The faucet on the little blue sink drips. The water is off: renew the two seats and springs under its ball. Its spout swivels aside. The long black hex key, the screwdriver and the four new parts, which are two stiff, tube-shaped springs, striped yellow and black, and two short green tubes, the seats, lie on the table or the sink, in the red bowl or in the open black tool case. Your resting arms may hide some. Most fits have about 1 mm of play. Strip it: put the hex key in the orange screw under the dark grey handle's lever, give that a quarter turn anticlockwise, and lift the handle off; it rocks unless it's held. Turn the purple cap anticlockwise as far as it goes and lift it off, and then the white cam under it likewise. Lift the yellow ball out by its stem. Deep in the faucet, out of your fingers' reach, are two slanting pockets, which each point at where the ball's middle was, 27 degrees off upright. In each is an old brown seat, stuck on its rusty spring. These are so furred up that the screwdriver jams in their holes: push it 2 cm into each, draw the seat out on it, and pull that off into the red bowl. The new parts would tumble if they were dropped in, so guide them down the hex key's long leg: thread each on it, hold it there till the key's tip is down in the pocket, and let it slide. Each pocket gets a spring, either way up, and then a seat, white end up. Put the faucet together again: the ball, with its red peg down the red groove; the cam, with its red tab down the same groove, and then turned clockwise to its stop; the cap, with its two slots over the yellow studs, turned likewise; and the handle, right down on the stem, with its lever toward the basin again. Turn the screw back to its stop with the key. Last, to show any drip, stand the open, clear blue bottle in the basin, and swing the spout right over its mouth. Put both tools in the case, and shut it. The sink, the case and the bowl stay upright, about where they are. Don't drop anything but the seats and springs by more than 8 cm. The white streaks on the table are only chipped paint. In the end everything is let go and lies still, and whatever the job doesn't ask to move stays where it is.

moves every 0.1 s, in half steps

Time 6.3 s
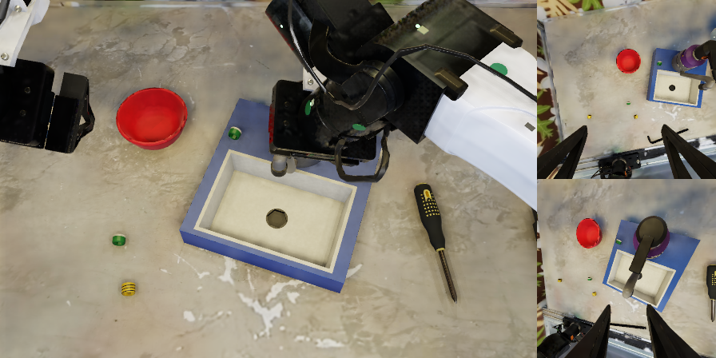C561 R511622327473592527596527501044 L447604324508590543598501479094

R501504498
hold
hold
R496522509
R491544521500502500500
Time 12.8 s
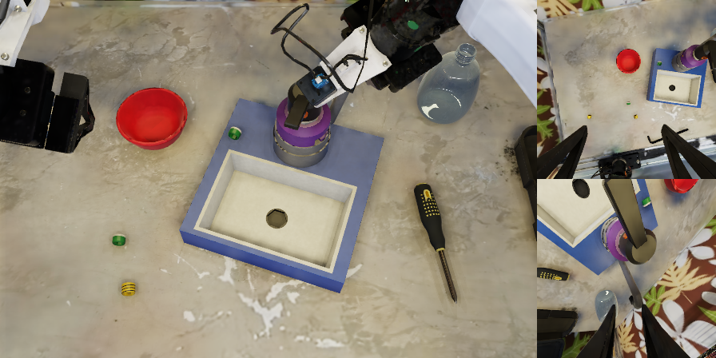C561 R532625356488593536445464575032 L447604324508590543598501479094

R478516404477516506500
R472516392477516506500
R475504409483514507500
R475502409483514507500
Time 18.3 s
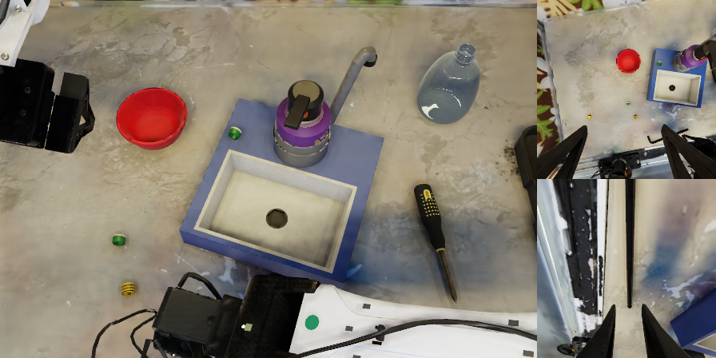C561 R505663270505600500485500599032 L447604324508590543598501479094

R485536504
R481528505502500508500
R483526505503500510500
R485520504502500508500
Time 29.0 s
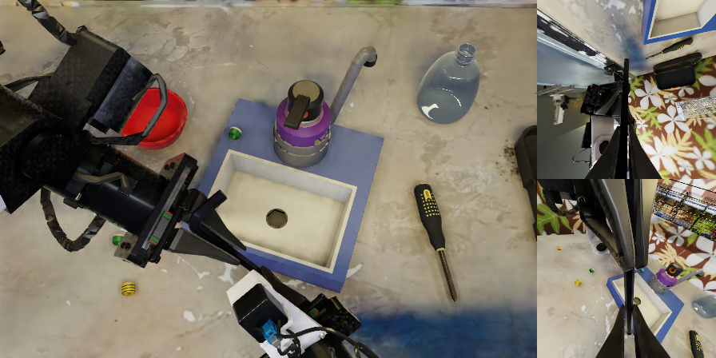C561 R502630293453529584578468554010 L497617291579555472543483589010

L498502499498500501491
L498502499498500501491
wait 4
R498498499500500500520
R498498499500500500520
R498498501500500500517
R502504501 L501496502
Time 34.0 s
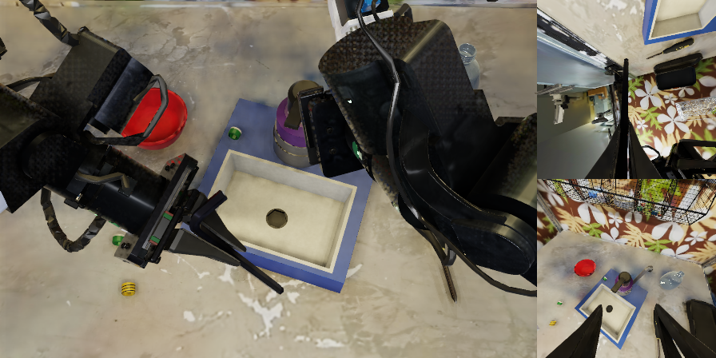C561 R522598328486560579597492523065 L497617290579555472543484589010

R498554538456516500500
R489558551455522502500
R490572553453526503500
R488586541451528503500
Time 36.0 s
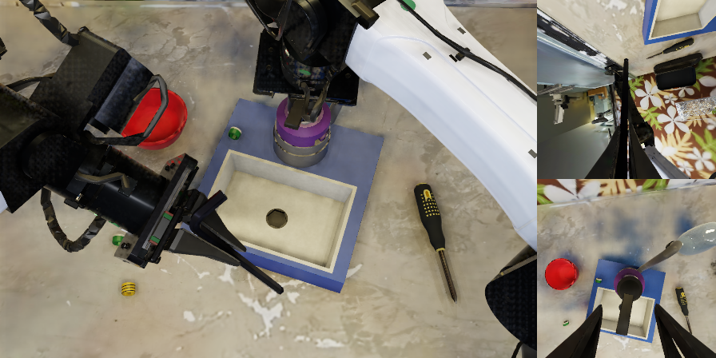C561 R515623350504591542599502487065 L497617290579555472543484589010

R504526499489500497500
R504526499489500497500
R504528499489500497500
R506526498491500498500
R505518496493500498500
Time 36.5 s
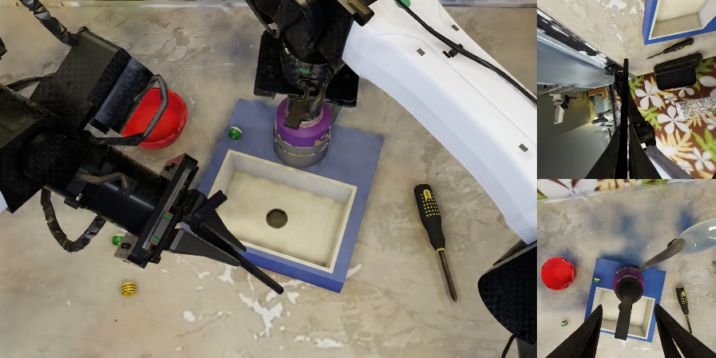C561 R516625350504592539599501486065 L497617290579555472543484589010

R503512495
R501508496
R499508498
R499506498
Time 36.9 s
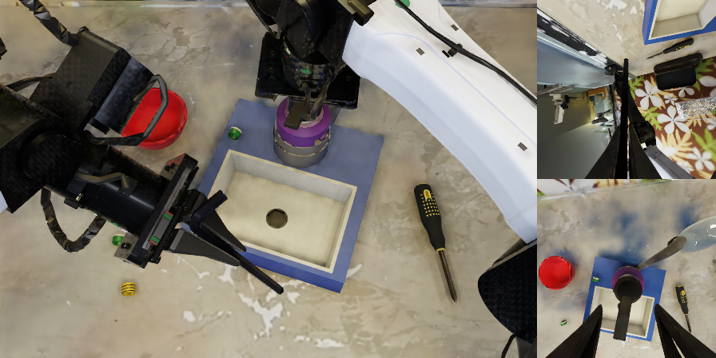C561 R516626350505593538599501486065 L497617290579555472543484589010

R500506500
hold
hold
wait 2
R500516508
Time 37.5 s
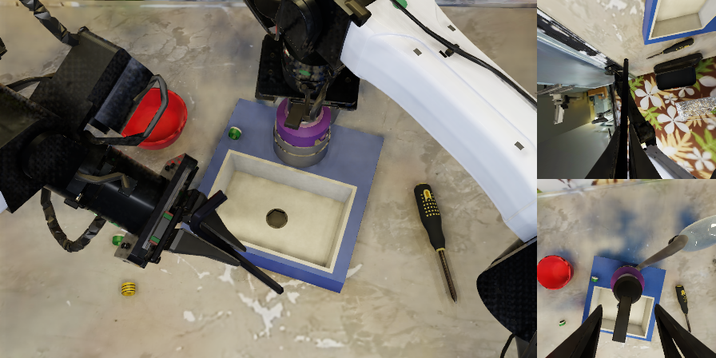C561 R516627349505593537599500486065 L497617290579555472543484589010

R500532515
R500534516
R498526523
R497518526505498505500
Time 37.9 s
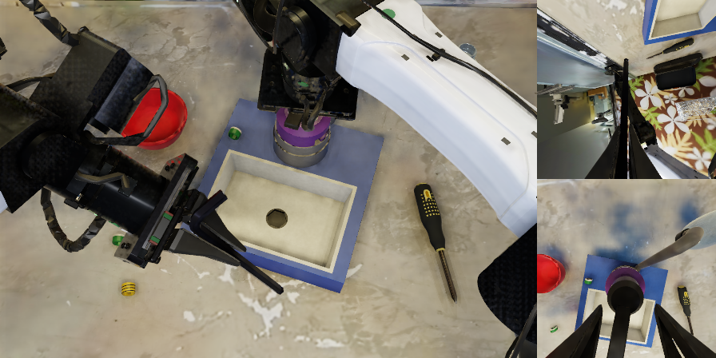C561 R517633350507593535599498485065 L497617290579555472543484589010

R494516524505498505500
R495514520503496503500
R495510518505498503500
R496510516
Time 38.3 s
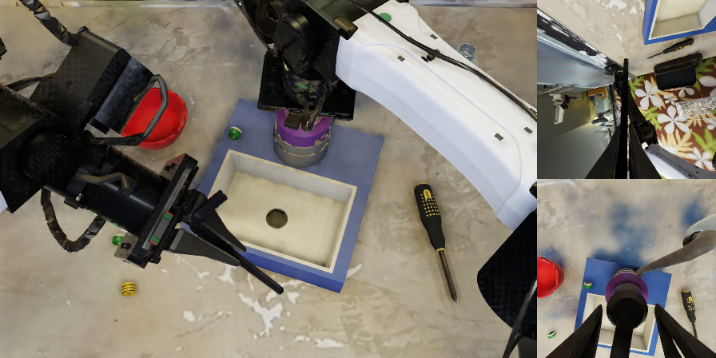C561 R517636352506593536599499486065 L497617290579555472543484589010

R498512515
R498510517
R498508517
R498504515
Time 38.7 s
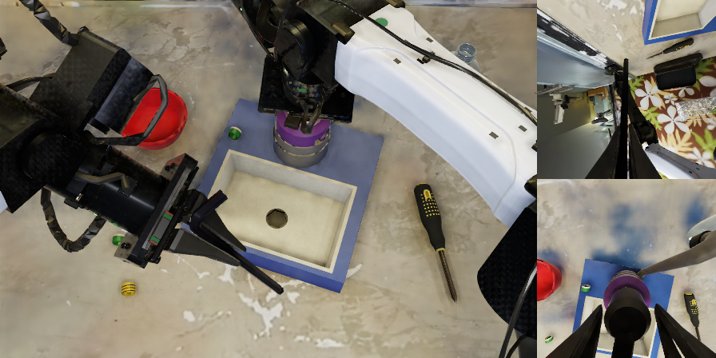C561 R517638353506593536599499485065 L497617290579555472543484589010

R497502511
R496498509
R498498509
R498496507
R498496507
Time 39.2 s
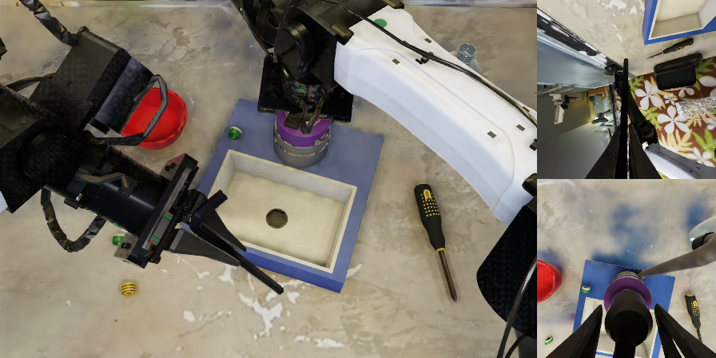C561 R516638354506593537599500486065 L497617290579555472543484589010

R500496506
R500498506
R499498504
hold
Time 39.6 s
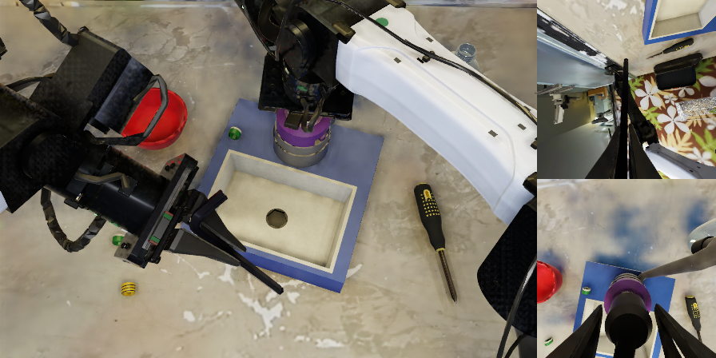C561 R517638354505593537599500486065 L497617290579555472543484589010

hold
R498498501501498502460
R498496501501500502460
R500496500500500500460
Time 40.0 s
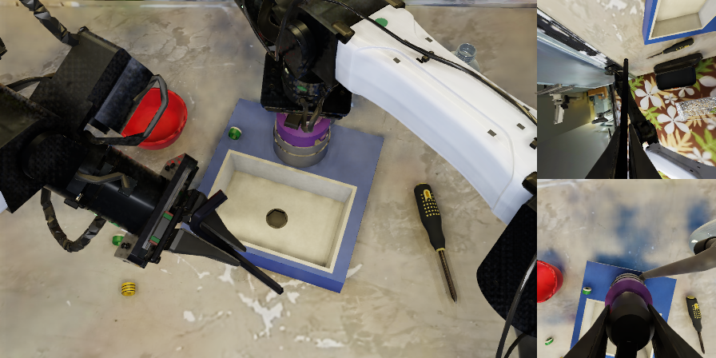C561 R516638355505593537599500487046 L497617290579555472543484589010

R502498499500500500460
R502498499500500500460
R502498499500500500460
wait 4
R499500498496498499490
R498500499492498500490
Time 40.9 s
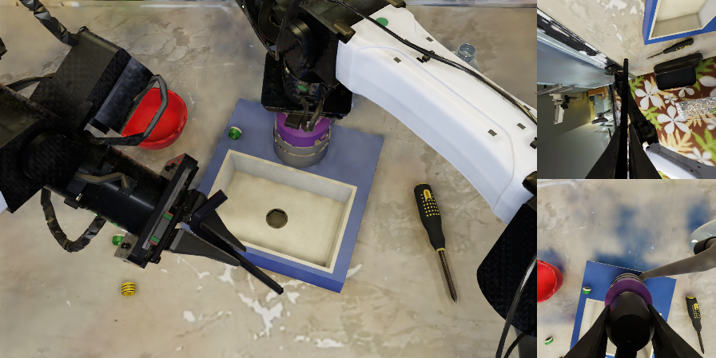C561 R516638355505593536599500487046 L497617290579555472543484589010

R498500499492498500490
hold
R499502496
hold
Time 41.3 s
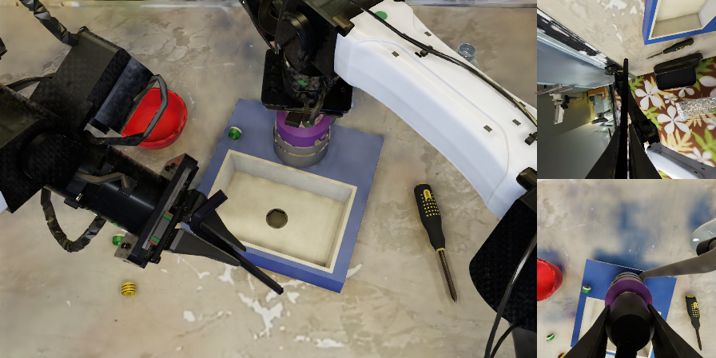C561 R516638355504594534599500487046 L497617290579555472543484589010

hold
hold
hold
hold
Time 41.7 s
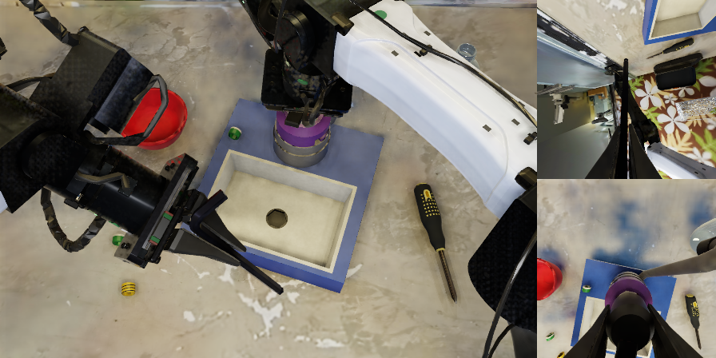C561 R516638354504594534599500487046 L497617290579555472543484589010

L499506502511508509491
L500510506521518517491
L500516508530524525491
L498530509534528532491
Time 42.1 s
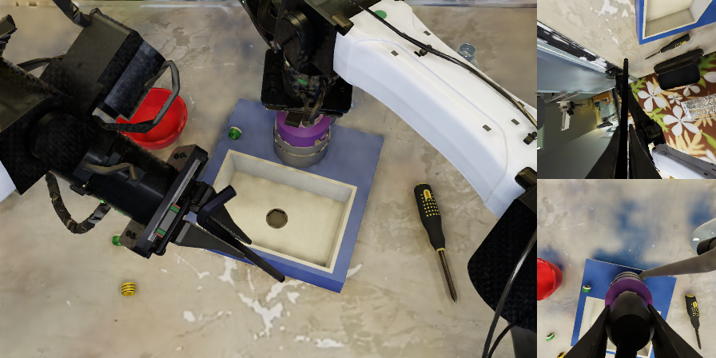C561 R516638354504594533599500487046 L498616292574561472550477583010

L491538507535530536491
L490540507535530538491
L486540508536530540491
L486540508536530540491
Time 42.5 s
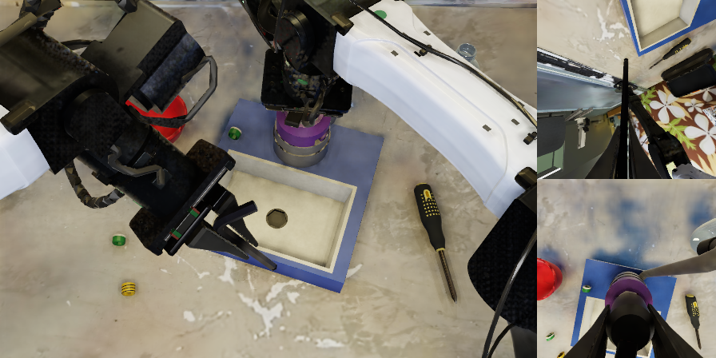C561 R516638354504594533599500487046 L499618293560575474565472570010

L484538511538528539491
L483538513538528539491
L482536517538528541491
L483536519538530541491
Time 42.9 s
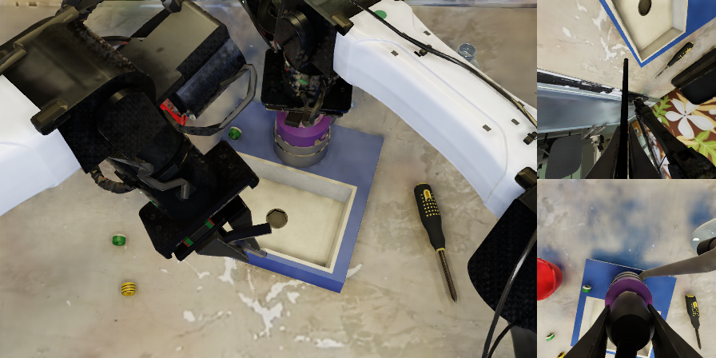C561 R516638354504594533599500487046 L499621294545587481578472555010

L483536521538530541491
L481536522538530541491
L481532522540528541491
L482530524542528540491
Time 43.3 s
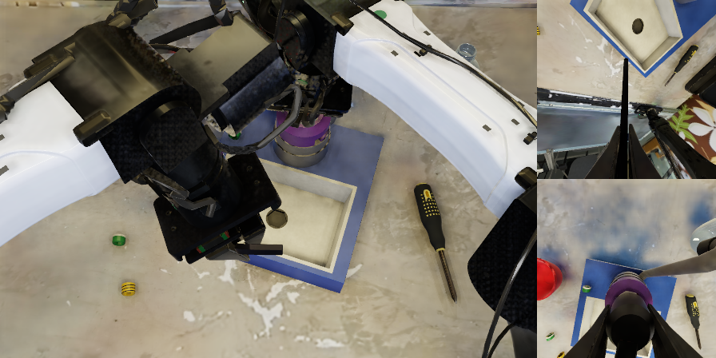C561 R516638354504594533599500487046 L499624295529595491589476538010

L482528526542528540491
L483528530543528542491
L482526532543528542491
L482526532543530542491
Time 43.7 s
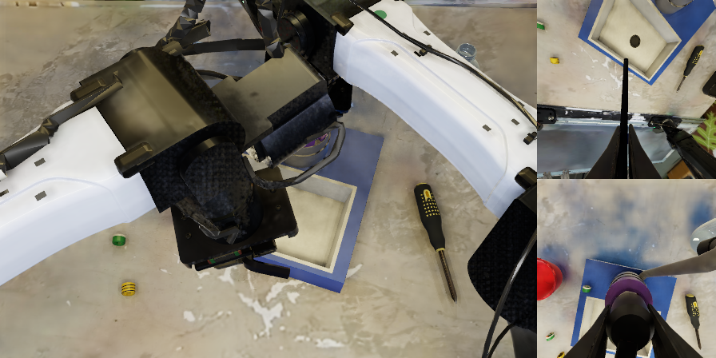C561 R516638354504594533599500487046 L499626296515599504596485521010

L482522534545530542491
L482520534545530542491
L485520535547530541491
L485520537547528541491
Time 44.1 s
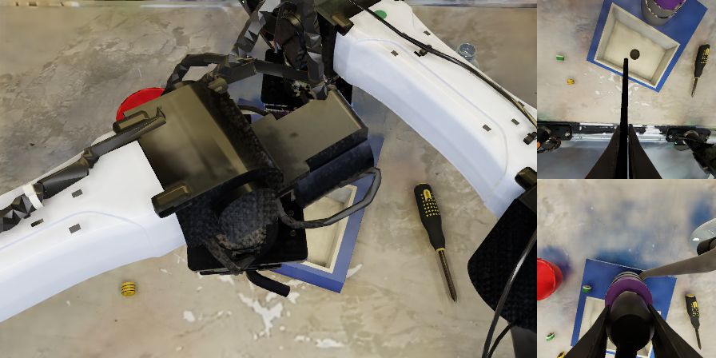C561 R516638354504594533599500487046 L498627298503598520600496505010

L485522537547528541491
L485524537547528543491
L488524539547530543491
L490520540549530542491
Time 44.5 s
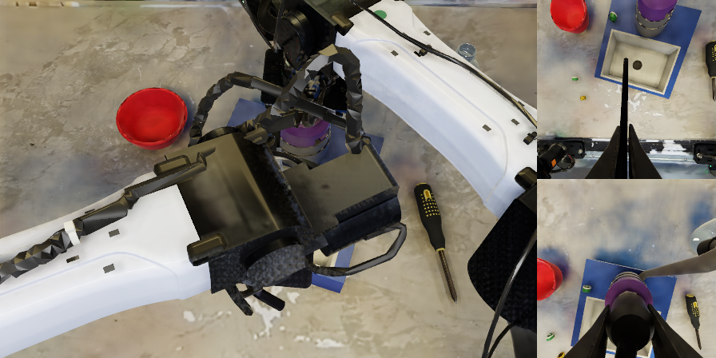C561 R516638354504594534599500487046 L498630300493593537599512491010

L490518540549530540491
L490516540551530540491
L492512540551530540491
L496508538552530539491
